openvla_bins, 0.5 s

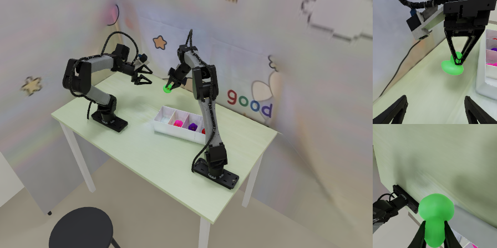R -89 -190 1483, -57 56 61, 81 50 30, 23. L -189 -243 1495, 88 29 37, 3 75 -66, 77. Camera 1057, 0 -71 -71

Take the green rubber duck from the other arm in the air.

128 126 131 129 124 130 52 134 139 130 134 146 133 209
